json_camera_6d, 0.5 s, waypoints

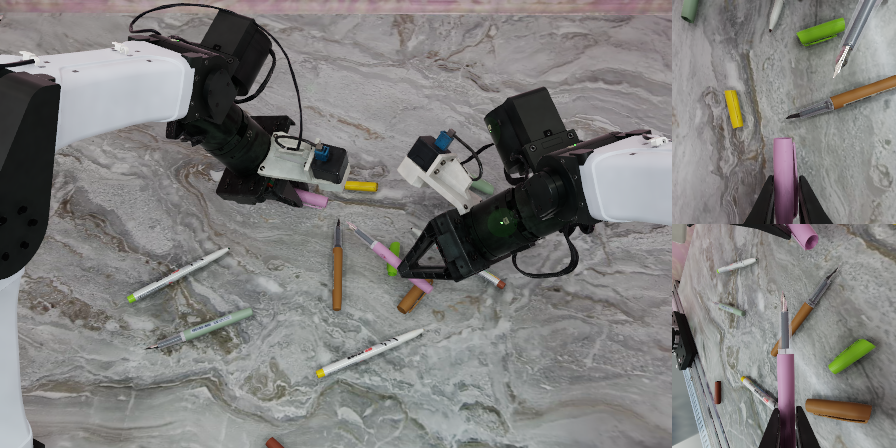R 82 46 749, -72 40 56, 56 -13 82, 10. L -48 -36 828, 50 44 75, -32 89 -32, 16. Camera 724, -1 -54 -84
{"right": {"position": [0.082, 0.046, 0.749], "rotation": [-0.398, -0.908, 0.133, 0.563, -0.127, 0.816], "gripper": 0.010}, "left": {"position": [-0.048, -0.036, 0.828], "rotation": [0.808, 0.077, -0.584, -0.315, 0.894, -0.319], "gripper": 0.016}}

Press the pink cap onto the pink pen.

{"right": {"position": [0.082, 0.046, 0.749], "rotation": [-0.398, -0.908, 0.133, 0.563, -0.127, 0.817], "gripper": 0.000}, "left": {"position": [-0.033, -0.036, 0.804], "rotation": [0.543, 0.341, -0.768, -0.616, 0.783, -0.088], "gripper": 0.000}}
